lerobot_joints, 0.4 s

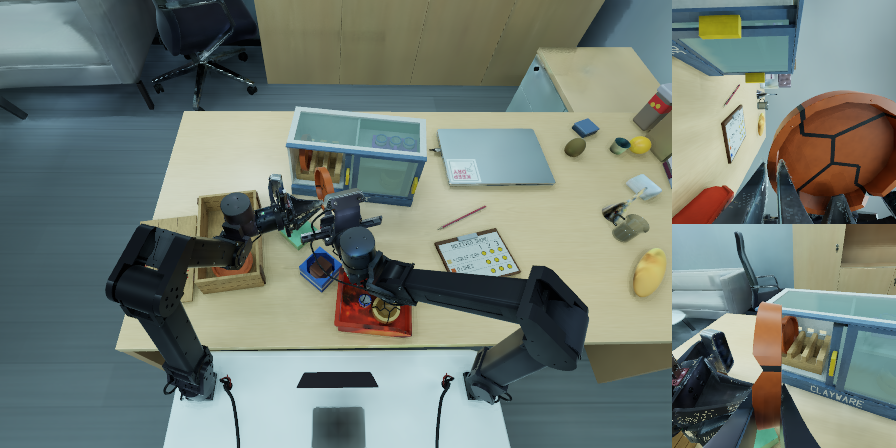R joints 58 90 52 30 40 10, 331 27 222, 94 32 -15, 31 -95 -8, 15. L joints -17 100 39 61 53 -87, 361 55 173, 35 -94 0, 1 0 100, 8. Camera -113 30 866, 52 -2 -85, 0 -100 2
{"right_j1.pos": 58.3, "right_j2.pos": 90.4, "right_j3.pos": 51.5, "right_j4.pos": 29.8, "right_j5.pos": 39.9, "right_j6.pos": 10.1, "right_grip.pos": 18, "left_j1.pos": -17.1, "left_j2.pos": 100.3, "left_j3.pos": 39.2, "left_j4.pos": 60.8, "left_j5.pos": 53.1, "left_j6.pos": -87.5, "left_grip.pos": 9}

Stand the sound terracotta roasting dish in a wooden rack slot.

{"right_j1.pos": 57.9, "right_j2.pos": 90.1, "right_j3.pos": 51.2, "right_j4.pos": 30.0, "right_j5.pos": 39.5, "right_j6.pos": 10.1, "right_grip.pos": 3, "left_j1.pos": -16.1, "left_j2.pos": 99.5, "left_j3.pos": 38.1, "left_j4.pos": 60.8, "left_j5.pos": 54.1, "left_j6.pos": -87.7, "left_grip.pos": 22}
